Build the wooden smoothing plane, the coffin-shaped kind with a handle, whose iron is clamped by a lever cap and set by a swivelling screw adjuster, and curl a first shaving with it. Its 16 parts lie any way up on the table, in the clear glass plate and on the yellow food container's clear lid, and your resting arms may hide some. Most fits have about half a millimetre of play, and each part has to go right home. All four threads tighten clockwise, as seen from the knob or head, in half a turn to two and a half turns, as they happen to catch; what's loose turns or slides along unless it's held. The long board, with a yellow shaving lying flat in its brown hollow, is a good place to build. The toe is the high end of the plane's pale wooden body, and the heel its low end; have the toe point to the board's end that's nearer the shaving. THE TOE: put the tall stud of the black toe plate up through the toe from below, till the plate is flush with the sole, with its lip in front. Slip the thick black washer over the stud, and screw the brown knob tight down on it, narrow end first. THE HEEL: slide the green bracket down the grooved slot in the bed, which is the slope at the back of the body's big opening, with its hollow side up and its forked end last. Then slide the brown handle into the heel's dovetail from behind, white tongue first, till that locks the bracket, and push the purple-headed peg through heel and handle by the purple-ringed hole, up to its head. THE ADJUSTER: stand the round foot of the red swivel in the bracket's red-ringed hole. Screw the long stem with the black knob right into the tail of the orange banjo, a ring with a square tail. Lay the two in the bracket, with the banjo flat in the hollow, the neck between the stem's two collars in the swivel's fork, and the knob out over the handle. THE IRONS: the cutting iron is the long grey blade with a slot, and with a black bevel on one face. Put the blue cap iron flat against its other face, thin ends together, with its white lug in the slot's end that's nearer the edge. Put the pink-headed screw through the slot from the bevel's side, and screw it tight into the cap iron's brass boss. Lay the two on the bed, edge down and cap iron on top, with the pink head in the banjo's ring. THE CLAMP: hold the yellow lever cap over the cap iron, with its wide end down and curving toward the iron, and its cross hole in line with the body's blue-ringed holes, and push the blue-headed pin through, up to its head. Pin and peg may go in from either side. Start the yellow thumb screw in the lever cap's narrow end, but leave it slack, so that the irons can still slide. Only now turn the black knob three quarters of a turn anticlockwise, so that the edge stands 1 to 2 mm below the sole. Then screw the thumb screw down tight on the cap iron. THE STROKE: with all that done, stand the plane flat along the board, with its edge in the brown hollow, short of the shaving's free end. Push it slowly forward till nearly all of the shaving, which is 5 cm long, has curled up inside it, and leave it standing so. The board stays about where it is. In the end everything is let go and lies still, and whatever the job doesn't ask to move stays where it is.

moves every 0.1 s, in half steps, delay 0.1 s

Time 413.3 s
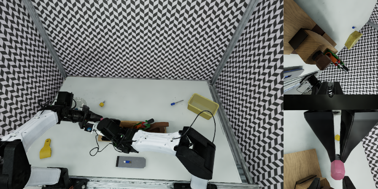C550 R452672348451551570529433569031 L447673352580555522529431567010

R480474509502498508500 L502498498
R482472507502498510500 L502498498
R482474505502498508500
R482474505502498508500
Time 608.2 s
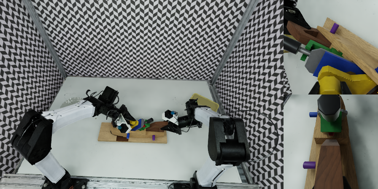C550 R525686348413549504505501600022 L489677350576565495440567457026

L502496500
L502496500
L502496500
L502496500
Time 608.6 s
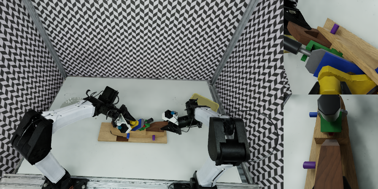C550 R525686348413549504505501600022 L489677350576565495440567457026

hold
hold
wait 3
L502498500502500500514
L502498500502500500514
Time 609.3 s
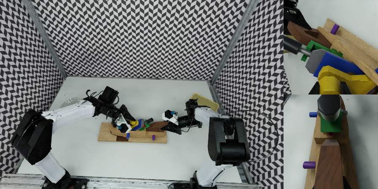C550 R525686348413549504505501600022 L489677350576565495440567456026

L502498502502500500513
L500500500
hold
hold
